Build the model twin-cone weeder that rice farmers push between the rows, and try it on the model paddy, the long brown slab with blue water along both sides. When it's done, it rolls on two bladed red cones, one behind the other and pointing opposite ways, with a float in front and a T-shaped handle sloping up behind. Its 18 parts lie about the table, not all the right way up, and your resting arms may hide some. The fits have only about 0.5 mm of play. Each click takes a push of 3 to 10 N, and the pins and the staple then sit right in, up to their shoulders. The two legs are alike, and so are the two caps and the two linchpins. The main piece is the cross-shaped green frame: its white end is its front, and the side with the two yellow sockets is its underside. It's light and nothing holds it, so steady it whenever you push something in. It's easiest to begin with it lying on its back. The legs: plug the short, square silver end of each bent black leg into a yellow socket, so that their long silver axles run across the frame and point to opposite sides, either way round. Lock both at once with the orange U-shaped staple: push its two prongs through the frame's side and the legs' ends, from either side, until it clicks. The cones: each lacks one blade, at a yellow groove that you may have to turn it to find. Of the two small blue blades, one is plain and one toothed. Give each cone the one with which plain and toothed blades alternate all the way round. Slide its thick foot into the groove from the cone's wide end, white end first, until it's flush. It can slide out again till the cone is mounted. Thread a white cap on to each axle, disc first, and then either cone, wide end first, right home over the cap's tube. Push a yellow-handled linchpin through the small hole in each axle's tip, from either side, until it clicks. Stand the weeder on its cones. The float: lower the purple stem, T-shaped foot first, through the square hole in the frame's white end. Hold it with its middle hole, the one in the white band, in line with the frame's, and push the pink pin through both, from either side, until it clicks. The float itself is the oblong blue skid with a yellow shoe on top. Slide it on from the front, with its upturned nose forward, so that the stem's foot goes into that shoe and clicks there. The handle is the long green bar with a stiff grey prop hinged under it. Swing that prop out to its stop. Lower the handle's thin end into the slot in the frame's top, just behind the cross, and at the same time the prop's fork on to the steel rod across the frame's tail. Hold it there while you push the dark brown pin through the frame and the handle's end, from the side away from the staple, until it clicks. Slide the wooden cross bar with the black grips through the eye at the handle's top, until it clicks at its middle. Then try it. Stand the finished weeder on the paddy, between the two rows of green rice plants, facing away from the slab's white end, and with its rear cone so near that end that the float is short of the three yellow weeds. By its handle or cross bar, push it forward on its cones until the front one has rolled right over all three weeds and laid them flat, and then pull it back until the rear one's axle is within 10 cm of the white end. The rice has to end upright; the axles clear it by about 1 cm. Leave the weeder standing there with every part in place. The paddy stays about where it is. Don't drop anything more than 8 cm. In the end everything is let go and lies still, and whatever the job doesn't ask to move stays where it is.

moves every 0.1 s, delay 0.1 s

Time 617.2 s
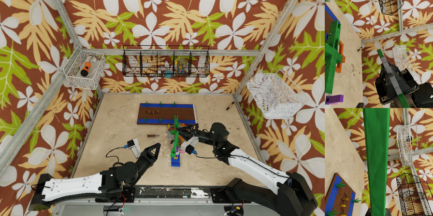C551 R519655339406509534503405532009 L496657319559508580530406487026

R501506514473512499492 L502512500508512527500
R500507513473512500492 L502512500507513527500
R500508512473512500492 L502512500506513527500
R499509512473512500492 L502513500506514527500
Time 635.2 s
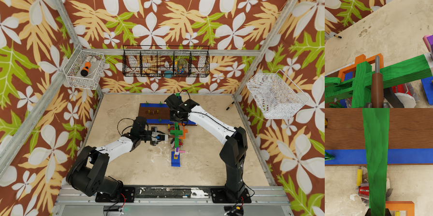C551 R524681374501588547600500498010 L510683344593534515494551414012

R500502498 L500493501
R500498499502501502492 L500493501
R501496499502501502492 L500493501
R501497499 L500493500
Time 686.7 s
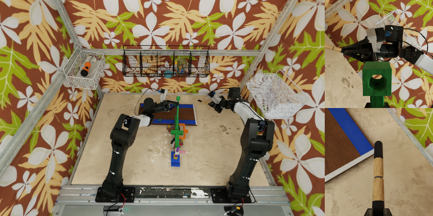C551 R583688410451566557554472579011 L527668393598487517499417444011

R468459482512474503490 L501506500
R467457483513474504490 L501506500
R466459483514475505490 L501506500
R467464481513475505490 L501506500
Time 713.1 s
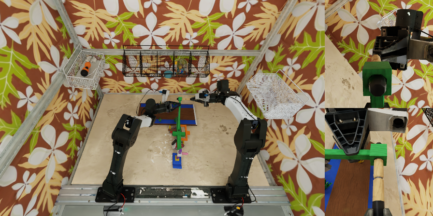C551 R547665400410536525501444583011 L530669393597487518500418443011

R498504503483501503490 L494497499
R497504502481501503490 L494497498
R497503500488502503490 L494497497
R496502499495502503490 L495496496500503500490
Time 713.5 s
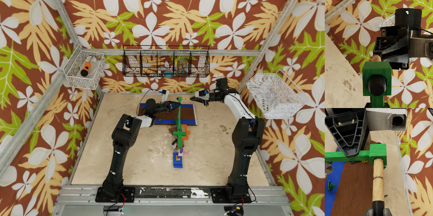C551 R547665401410538521501452588011 L530669394597487520501417444011

R495502498505502503490 L495496495501504500490
R494500497513503502490 L495496495501504500490
R493499497520503501490 L494495496501503500490
R491497499523503501490 L494495498
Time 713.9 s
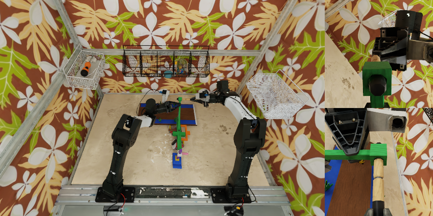C551 R547666399410533527503442582011 L530669392598487517499417444011

R490498501521502501490 L494496500
R488498503519501500490 L493496501
R487498504510499500490 L493496501
R486498504503498500490 L493496501
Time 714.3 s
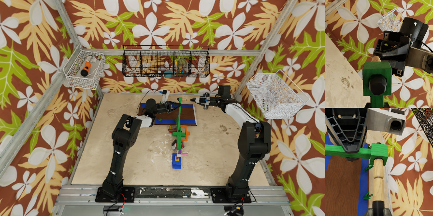C551 R547666399410528534506432573011 L530669392598487517499417443011

R486498504493498500490 L493496501
R485499505484497500490 L493496501
R485500505476497501490 L494496500
R487501503471498502490 L497497497
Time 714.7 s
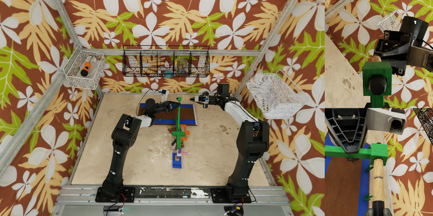C551 R546665401410533529503438578011 L528669394597487519500418443011

R489502500474499502490 L500497495
R489502499478499502490 L501497494
R489502498488500502490 L501497494500503500490
R488502498496500502490 L502497494500503500490
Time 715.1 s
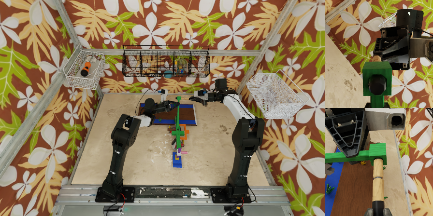C551 R545665401410537522502453588011 L528669394597487520501418443011

R487501498507501502490 L502497493499503500490
R486500497515501502490 L502497493500503500490
R485498496520501501490 L502495494501503500490
R484497497523501501490 L501494495
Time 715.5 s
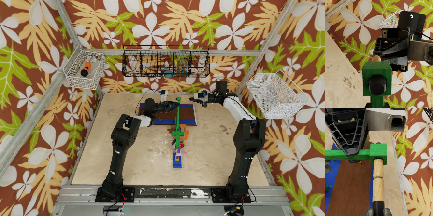C551 R546666400410534529504441581011 L528670394598488519500417445011

R485496499519501501490 L500494496
R485496499516501501490 L500494496
R485497500507499501490 L500494497
R484497501501498501490 L500495497
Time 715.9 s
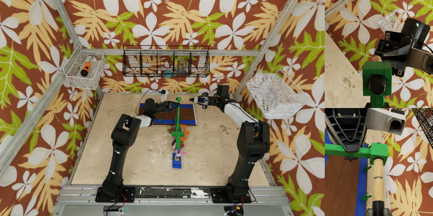C551 R546666400411529535506430571011 L528670393598488518500417444011

R484498502490498501490 L500495497
R484498503482497501490 L500495497
R485499503483498502490 L500495497
R486499500488499502490 L501496495
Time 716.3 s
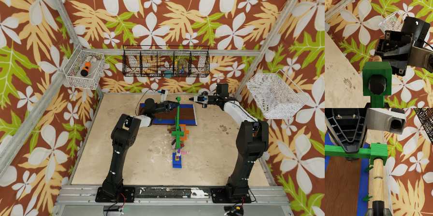C551 R545665401411533531504437577011 L527669394597487520501417444011

R486500497492499502490 L502496494
R486500498494498503490 L502496494
R486500498494498503490 L502496494
R486500498494498503490 L502496495
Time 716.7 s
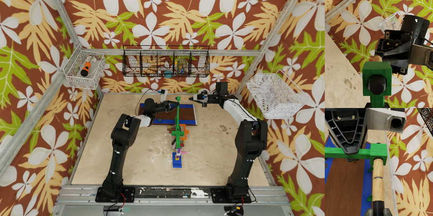C551 R545665401411533531504438578011 L528669394597487519500417444011

R486500498495498503490 L502496495
R485500498495498503490 L502496495
R485500499495498503490 L502496495
R485500499495498503490 L501496495
R486500499495498503490 L501496496
R485500499495498503490 L501496496
R485500499495498503490 L501496496
R486500499495498503490 L501496496
R486500499495498503490 L501496496
R485500499495498503490 L501496496
